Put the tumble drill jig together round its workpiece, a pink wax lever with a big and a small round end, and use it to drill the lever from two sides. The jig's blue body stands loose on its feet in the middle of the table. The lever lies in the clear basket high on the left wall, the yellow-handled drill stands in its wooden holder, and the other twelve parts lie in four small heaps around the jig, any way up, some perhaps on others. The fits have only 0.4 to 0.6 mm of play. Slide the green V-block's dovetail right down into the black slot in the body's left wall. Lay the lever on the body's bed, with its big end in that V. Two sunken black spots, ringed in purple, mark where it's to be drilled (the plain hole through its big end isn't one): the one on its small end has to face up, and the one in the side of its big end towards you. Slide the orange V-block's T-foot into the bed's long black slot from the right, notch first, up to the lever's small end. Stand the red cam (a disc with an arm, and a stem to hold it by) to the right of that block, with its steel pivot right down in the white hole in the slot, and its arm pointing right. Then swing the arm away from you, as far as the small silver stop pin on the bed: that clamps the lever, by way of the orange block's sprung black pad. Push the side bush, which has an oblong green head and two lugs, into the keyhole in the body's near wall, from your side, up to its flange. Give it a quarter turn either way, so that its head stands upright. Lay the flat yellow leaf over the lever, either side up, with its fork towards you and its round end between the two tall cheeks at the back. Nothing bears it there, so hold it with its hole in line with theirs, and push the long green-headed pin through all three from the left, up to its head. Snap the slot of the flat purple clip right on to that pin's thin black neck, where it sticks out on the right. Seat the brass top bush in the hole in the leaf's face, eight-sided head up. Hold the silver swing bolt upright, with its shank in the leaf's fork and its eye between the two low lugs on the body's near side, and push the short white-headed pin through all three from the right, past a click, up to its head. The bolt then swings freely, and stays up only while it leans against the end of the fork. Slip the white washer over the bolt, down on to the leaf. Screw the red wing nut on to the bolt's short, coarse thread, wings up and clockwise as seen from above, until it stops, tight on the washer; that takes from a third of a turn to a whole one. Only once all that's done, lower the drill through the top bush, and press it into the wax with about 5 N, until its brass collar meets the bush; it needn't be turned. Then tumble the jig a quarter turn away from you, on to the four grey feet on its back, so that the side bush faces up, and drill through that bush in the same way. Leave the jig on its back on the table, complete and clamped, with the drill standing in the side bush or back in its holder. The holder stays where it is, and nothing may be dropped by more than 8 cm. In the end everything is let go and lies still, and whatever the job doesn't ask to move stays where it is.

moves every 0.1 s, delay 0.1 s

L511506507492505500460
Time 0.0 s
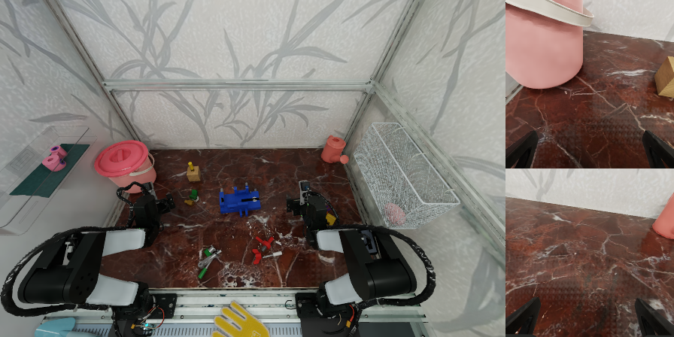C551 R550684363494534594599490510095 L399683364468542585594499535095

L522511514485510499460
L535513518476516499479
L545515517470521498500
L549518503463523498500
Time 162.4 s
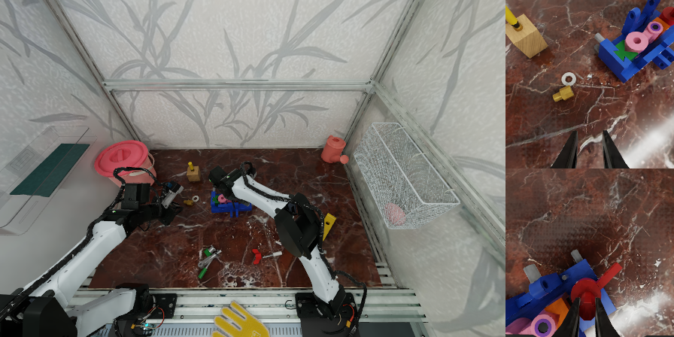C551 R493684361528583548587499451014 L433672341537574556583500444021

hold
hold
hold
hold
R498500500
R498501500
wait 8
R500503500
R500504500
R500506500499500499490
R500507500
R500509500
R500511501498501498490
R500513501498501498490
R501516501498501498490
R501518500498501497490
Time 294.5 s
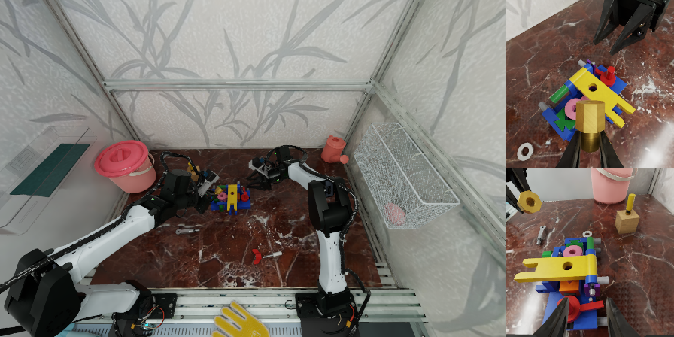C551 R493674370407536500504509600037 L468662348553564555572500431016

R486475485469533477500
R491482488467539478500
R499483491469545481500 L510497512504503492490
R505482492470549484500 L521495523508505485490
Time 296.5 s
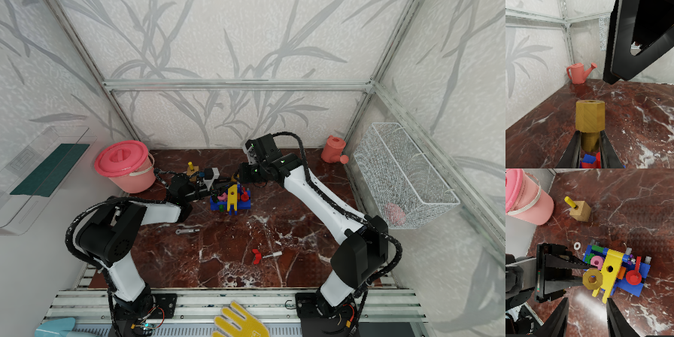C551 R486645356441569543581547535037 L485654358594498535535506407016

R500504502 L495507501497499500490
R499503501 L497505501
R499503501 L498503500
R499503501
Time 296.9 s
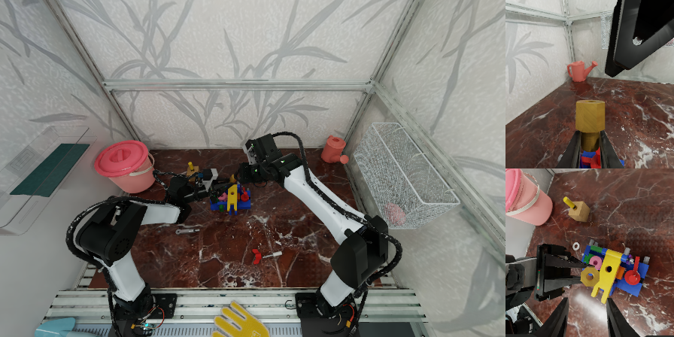C551 R487645356442569543581547534037 L483656358593499536536504407016

R499503501
R499502501
hold
hold
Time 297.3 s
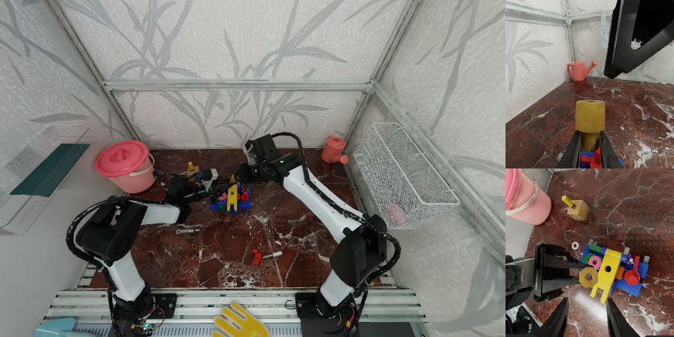C551 R486646357442570543582547534037 L483656358593499536536504407016

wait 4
R496502503
R492506505500501499500
R490509507
R488509509
R490501508
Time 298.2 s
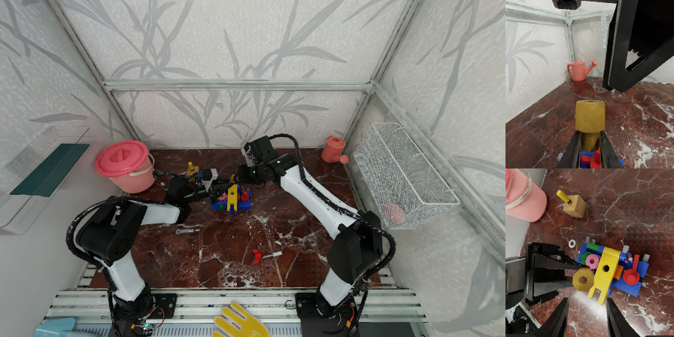C551 R486650357444572541583546533037 L483656358593499536536504407016

R490497509503501502500
R490495508503501502500
R489496508503501502500
R488497508503501502500
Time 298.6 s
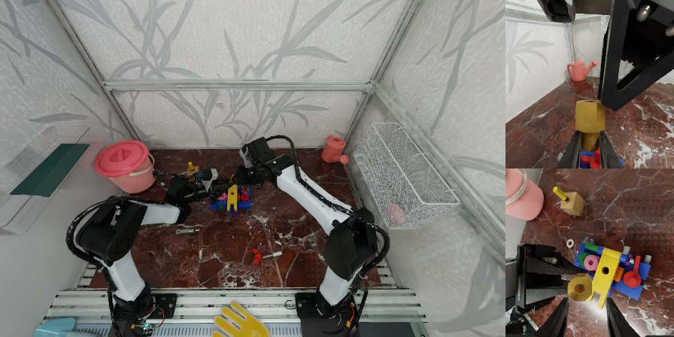C551 R484653358444573540583545533037 L483656358593499536536504407016

R489497508503502503500
R489497509503502503500
R491495509503502503500
R492495507503502502500
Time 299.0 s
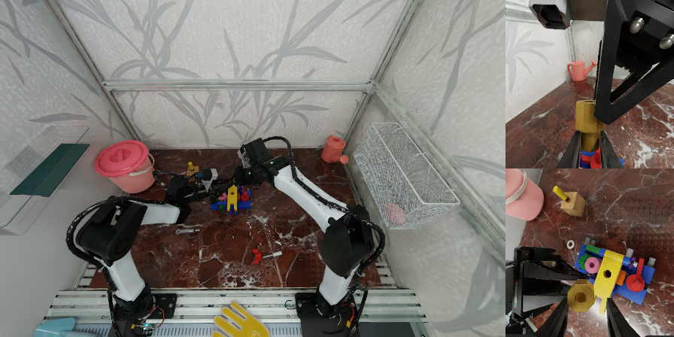C551 R482655359444573540583546533037 L483656358593499536536503407016

R493493506503501502500
R494492505503501502500
R494492505503501502500
R495491505503501502500
R495492504503501502500
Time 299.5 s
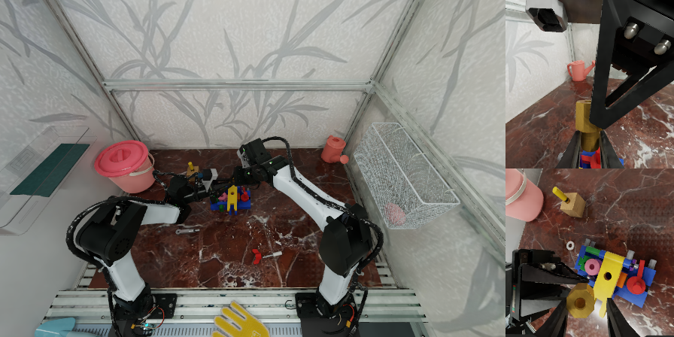C551 R482655360444572540582546533037 L483656358593499536536503407016

R497495503
R498498501
hold
hold
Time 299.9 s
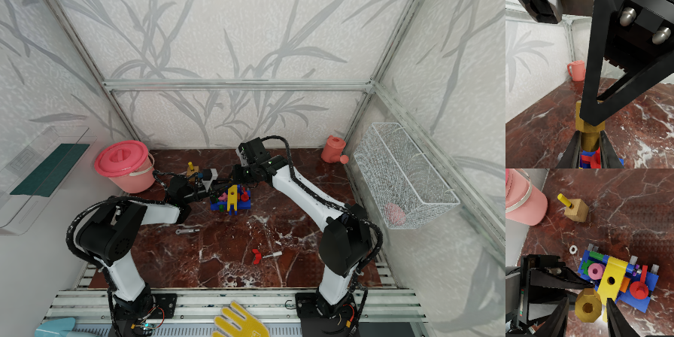C551 R480653361443570542582546534037 L483656358593499536536503407016

hold
hold
R501501499500500500476
R501501499500500500476
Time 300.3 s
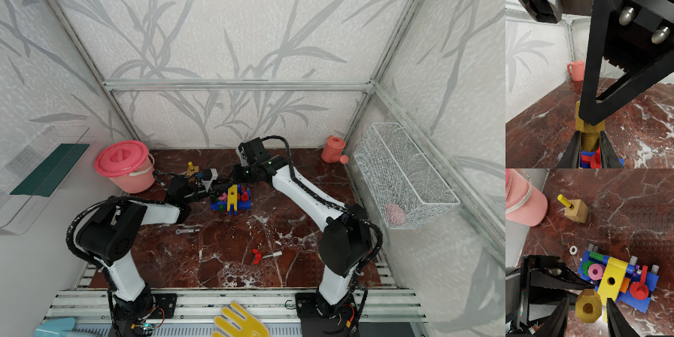C551 R480653361443570542582546534032 L483656358593499536536503407016

R501501499500500500487
R500500499500500500490
R500500499500500500490
R500501499500500500490
hold
R501500499
hold
R500501499
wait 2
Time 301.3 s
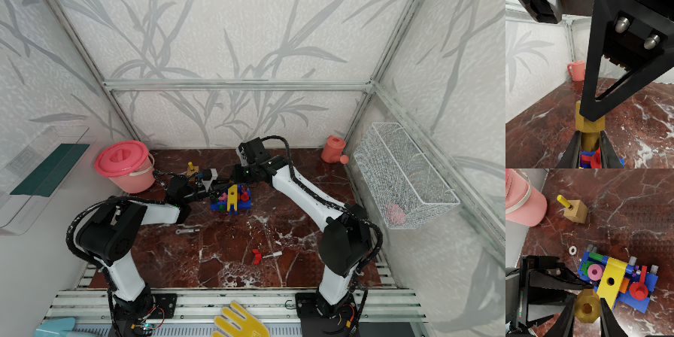C551 R480653361443570543582546534024 L483656358593499536536504407016

hold
hold
hold
L500499500500499500514
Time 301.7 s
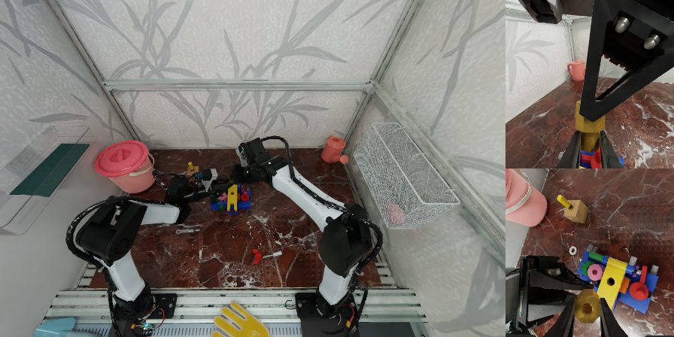C551 R480653361443570543582546534024 L483656358593499536536504407016

L500499500500500500512
L500499500500499500510
R500496500
R500496500
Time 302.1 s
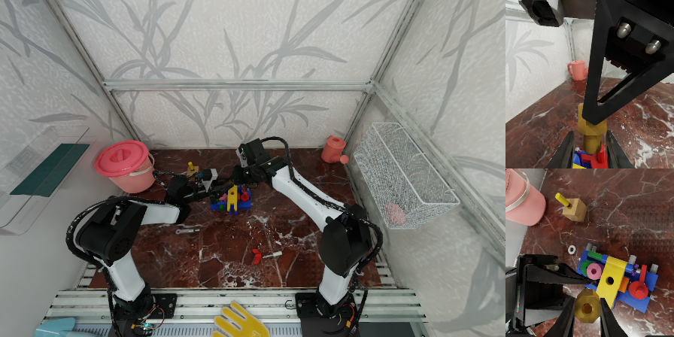C551 R480654361443571542582546533024 L483656358593499536536504407027

R500496500
R500496500
R500496500
R500497500 L486500495
R500497500 L472500490
R500496501 L462505488497496504500
R500496501 L459507490494493508500
R496506504505497491490 L465517489488490514500
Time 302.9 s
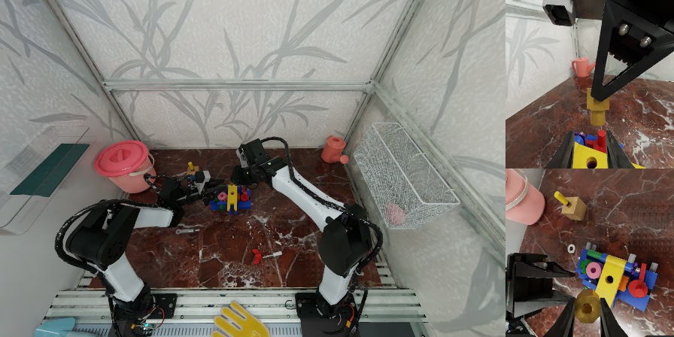C551 R481655361444571542583546533024 L475656357591501541541503409027

R493517506508494482490 L469531487483488520500
R490529507511491473490 L470546482479487524500
R492544508512489466490 L469556478476488526500
R499552507509491466490 L470558475477490524500
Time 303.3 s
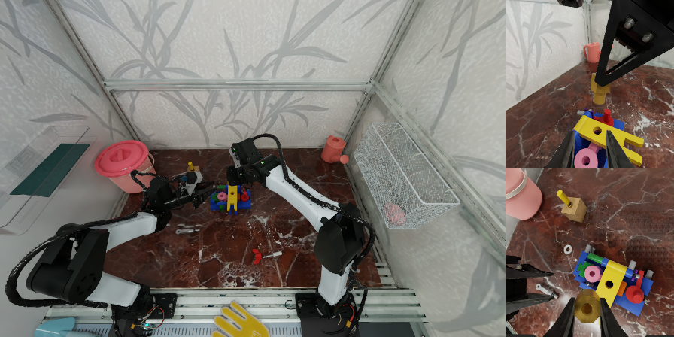C551 R477655361450574545585531543024 L466657353584517551551503414027

R504550508508492468490 L473554473479493522500
R508540509506495478490 L477547474482495518500
R508533509505497486490 L481539476485497515500
R507524508503499492490 L486529482489499511500
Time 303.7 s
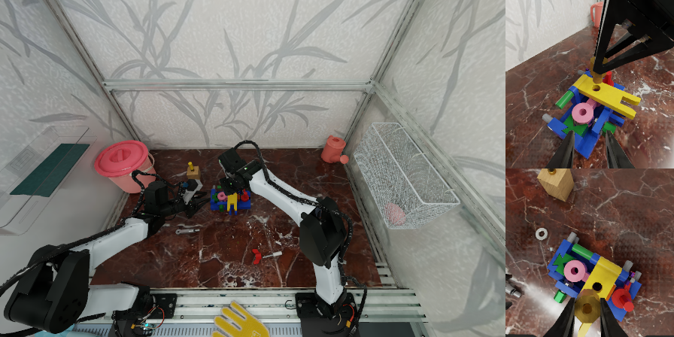C551 R476667361466582546585506552024 L459667348575540553558501419027

R505522506501500494490 L491521487491500507500
R504519504500501496490 L494516491494500505500
R503518504500501496490 L496512493495501503500
R502518504499501496490 L497509494497501502500
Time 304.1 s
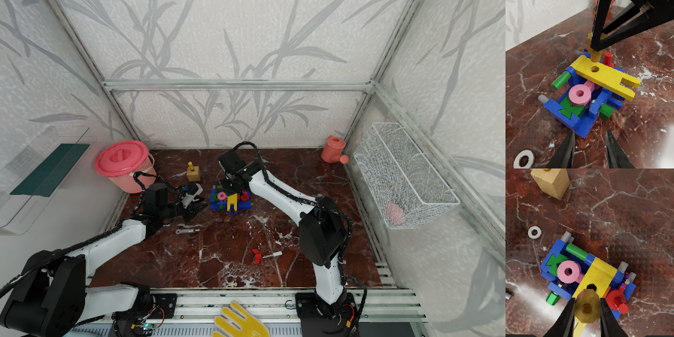C551 R477669362469582548585502552024 L457672345571547552559500419027

R503518503499500496490 L498507495497501502500
R502517502499500497490 L498506495
R502514501 L499504496
R501507501 L499502498
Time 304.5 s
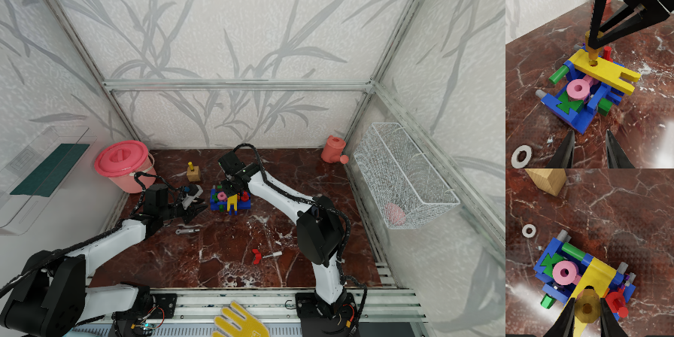C551 R478672362471583548585500552024 L456673344570550551559499419027

hold
R500498501
hold
hold
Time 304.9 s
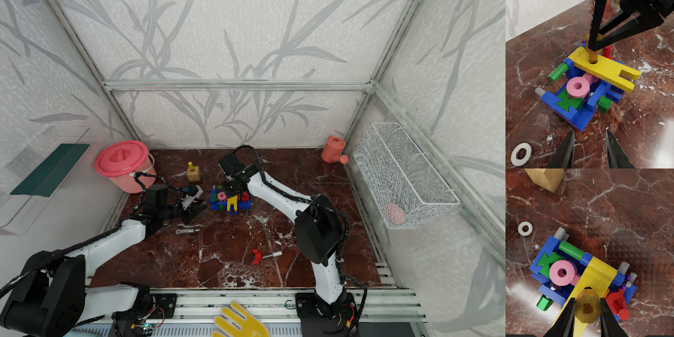C551 R478673362471583548585500552024 L456674344570551550559499419027

hold
R501500500
R500501500
R500502500
R500503500
R501504499
R501504499
